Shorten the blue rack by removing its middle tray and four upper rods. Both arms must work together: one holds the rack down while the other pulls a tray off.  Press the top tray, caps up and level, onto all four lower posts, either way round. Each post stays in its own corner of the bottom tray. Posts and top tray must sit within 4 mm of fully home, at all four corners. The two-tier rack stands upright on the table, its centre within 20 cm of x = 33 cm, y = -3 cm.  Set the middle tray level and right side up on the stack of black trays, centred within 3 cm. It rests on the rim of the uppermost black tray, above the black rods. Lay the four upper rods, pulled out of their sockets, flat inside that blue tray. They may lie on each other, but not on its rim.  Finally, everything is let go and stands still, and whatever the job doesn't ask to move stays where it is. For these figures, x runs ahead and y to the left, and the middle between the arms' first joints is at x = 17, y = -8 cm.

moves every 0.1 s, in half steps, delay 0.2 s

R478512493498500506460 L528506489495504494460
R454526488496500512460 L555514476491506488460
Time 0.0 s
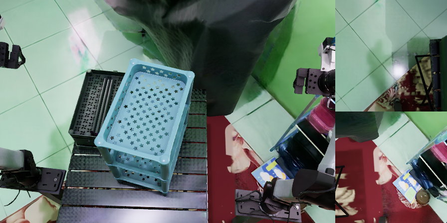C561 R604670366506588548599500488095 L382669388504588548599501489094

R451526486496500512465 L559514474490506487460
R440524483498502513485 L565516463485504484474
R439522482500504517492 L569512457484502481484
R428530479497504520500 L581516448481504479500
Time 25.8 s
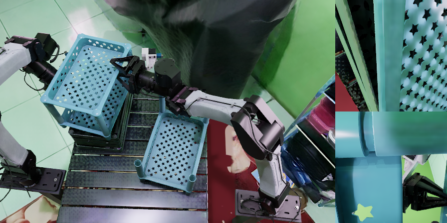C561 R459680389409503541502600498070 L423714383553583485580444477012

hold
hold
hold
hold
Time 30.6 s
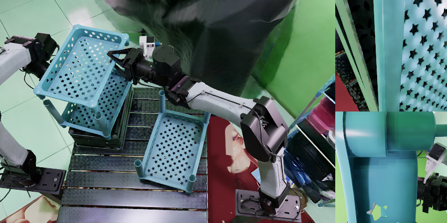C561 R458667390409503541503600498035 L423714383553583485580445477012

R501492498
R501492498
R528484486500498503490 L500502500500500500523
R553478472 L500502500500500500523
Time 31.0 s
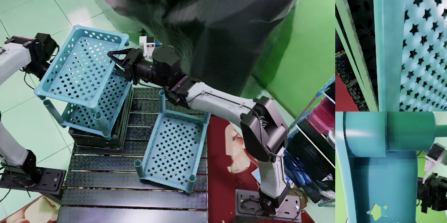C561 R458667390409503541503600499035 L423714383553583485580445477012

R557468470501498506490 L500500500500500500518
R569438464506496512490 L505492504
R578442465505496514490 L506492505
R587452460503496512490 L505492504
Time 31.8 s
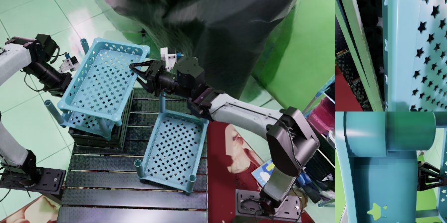C561 R476671380409507541506600496035 L422715383552584485581446476033

R559462464502494514490 L485470497
R563466459502494514490 L485470494495500496500
R578478451500494513490 L482466497
R564470460502496514490 L485472497
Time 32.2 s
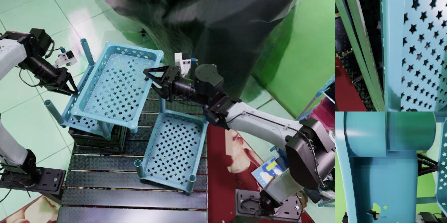C561 R486670374408505540503600496035 L420710384552584486581446475033

R561470461502496514490 L489472494496502495500
R564478458503496512490 L492470491498504493500
R576492451502496511490 L493464492500504493500
R559486461503496510490 L496470492499504492500
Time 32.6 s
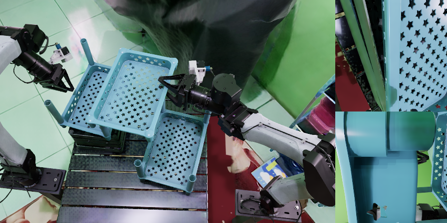C561 R497671369408503540501600495035 L417706385553584487580446474033

R556488462503496510490 L501464488504508488500
R555498459504496508490 L506458485509510482500
R567514453504496505490 L510448483514512478500
R553504462504496505490 L511452486514510481500
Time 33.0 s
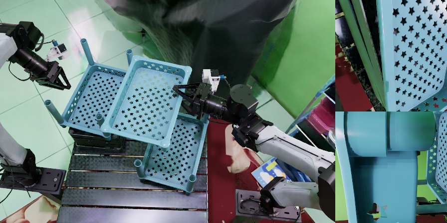C561 R507673363409502541500600496035 L416703385554583487578445471033

R547508463505496504490 L516442482520514480500
R547520460506496502490 L523438479523516475500
R550534460 L523438479523516475500
R541532465506496499490 L529432474529520471500
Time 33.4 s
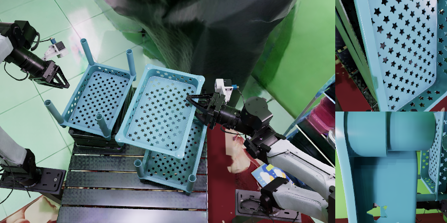C561 R516678357409501541499600496035 L417698383559580489572441463033

R531524471508496499490 L533430472531522468500
R519520477509496502490 L541428468536526465500
R512520484509496502490 L546428464537528463500
R506514489508496503490 L552434464537528463500
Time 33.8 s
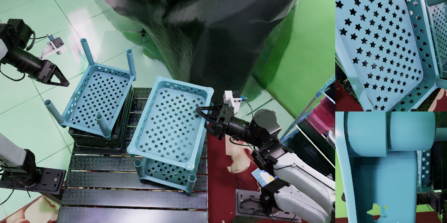C561 R523686353409503542501600496035 L420691381567574493561440448033

R502508494508496503490 L555442463535530463500
R502506497509496504490 L556448464536530462500
R501506498509496504490 L555450469537528463500
R501498498506498505490 L555452469540528463500
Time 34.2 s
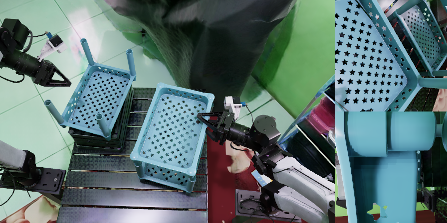C561 R524691351409504541502600496035 L426683376576565496545443431033

R502492497505498504490 L554450470543528462500
R502492497 L553452472543528462500
R502492497 L550454472541528461500
R502492497 L549456471543528462500
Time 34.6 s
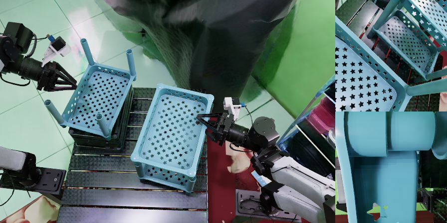C561 R524693351409502541502600498035 L434678371584554495526452416033

R502490497 L546456472544528460500
R502490497 L543456469544528460500
R501492498 L539458471543526462500
R501494498 L528464479533522469500
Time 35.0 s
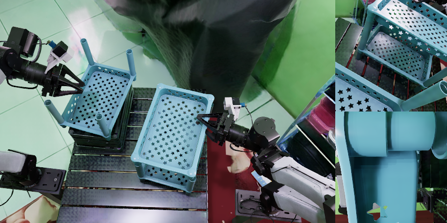C561 R524692351409502541502600499035 L440675366590543492509466407033

L523466479530520473500
L519470481526518475500
L518474476525518476500
L515474476525518476500
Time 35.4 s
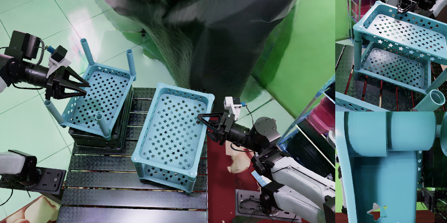C561 R524691351408501540501600500035 L444672364594534490496479402033

L512474477524518478500
L512478477522518477500
L511480476521516478500
L508482479516514482500
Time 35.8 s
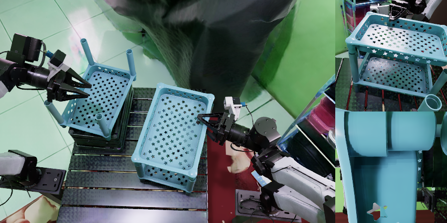C561 R524691351408501540501600500035 L446671361595528486489489401033

L505478484512510487500
L504480488508508489500
L503484490507506490500
L503484490506506492500
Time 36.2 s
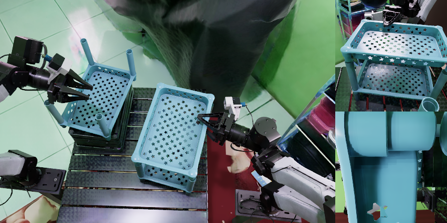C561 R524691351408501540501600499035 L447670360596524484485495401033

L501486488503506492500
L500488490502504494500
L500492493
L500496497
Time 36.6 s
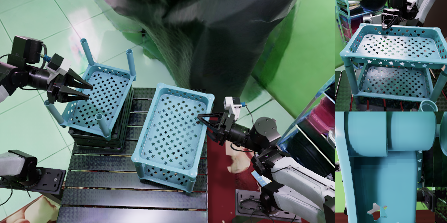C561 R524692351408501540501600499035 L448669359596522483483497401033

hold
hold
L500504503
L500504503
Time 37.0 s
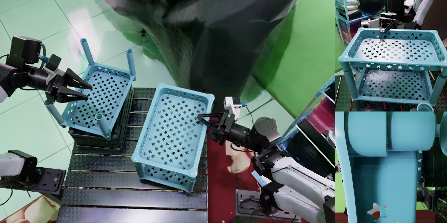C561 R524692351408501540501600499035 L448668358596521482482499402033

L500504503
L500504503
L500504503
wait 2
R501504498
R504508498503502500490
R504506498
hold
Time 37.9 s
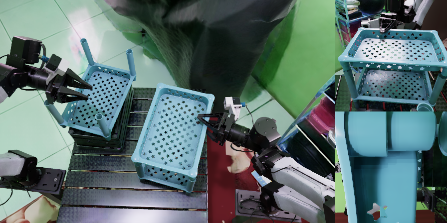C561 R524692351408501540501600499035 L448668358596521482482499402033

R502496501
R502496501
R502496501
hold
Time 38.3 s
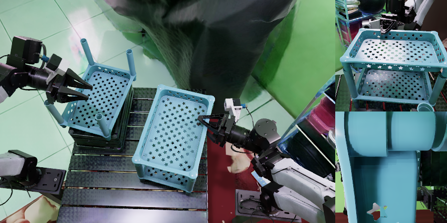C561 R524693350409501540501600499035 L448668358596521482482498402033

hold
hold
hold
R500500503
R502498504
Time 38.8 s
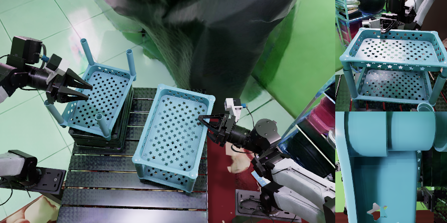C561 R525692350409500540500600500035 L448668358596521482482498402033

R502498504
hold
hold
hold
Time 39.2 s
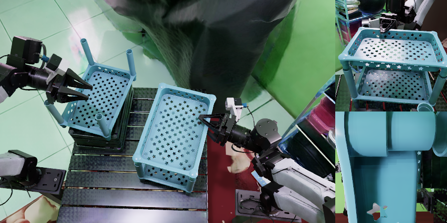C561 R525692351409500541501600501035 L448668358596521482482498402033

hold
R497500498500498497490
R496500499
R496500499
R496498499
R496498499
R497496500
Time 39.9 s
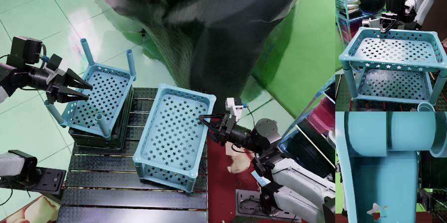C561 R525693351409501541502600501035 L448668359596521482482498402033

R497496500
R497494500
R497496500
hold
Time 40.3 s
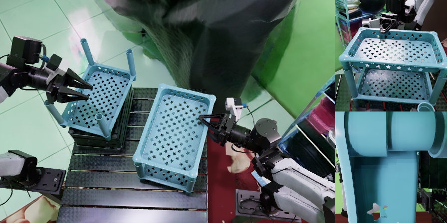C561 R525693351409501541502600501035 L448668359596521482482498402033

hold
hold
R500500497500496500490
R501500496
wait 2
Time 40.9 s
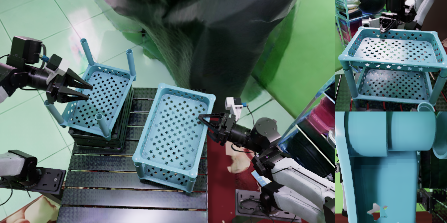C561 R525692351409501541502600501035 L448668359596521482482498402033

hold
hold
hold
hold
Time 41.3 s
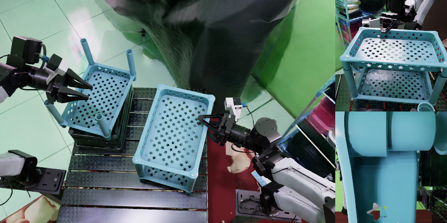C561 R525692350408501540502600501035 L448668359596521482482498402033

hold
hold
R502500504
R502500504500502500490
R502502504
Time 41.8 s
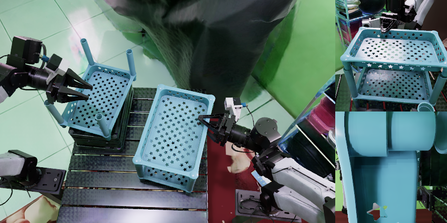C561 R525692350408501540502600501035 L448668359596521482482498402033

hold
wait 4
R500502500499502502490
R500506500
R500508500
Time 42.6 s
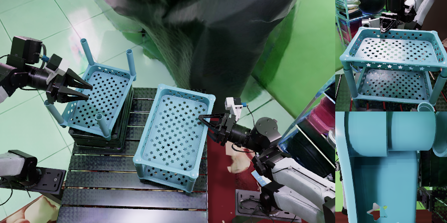C561 R525693351408502540502600501035 L448668359596521482482498402033

R500514497
R500518497
R501520496
R502520497
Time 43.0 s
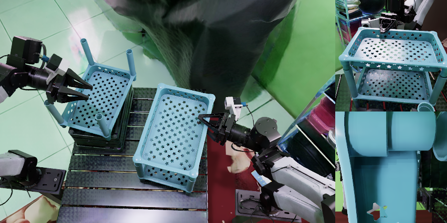C561 R525693351408501540501600501035 L448668359596521482482498402033

R502516497
R502514497
R502514497
R504512495
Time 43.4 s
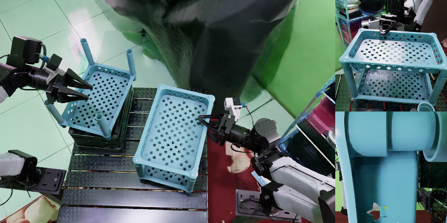C561 R525694351408500540501600502035 L448668359596521482482498402033

R504512495
R504512495
R502512497
R501512498
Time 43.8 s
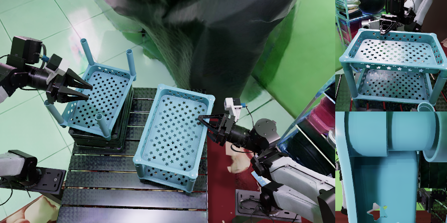C561 R525694351408500540501600502035 L448668359596521482482498402033

R501512498
R500506500
hold
hold
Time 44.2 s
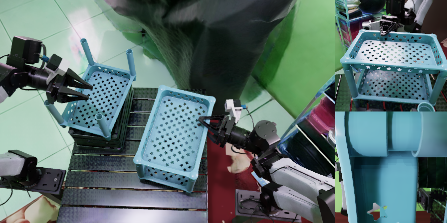C561 R525695351409500541501600501035 L448668359596521482482498402033

R500522497491500496490
R502542494486500492490
R502562491480500487490
R503580490472500484490
R504598488467498481490
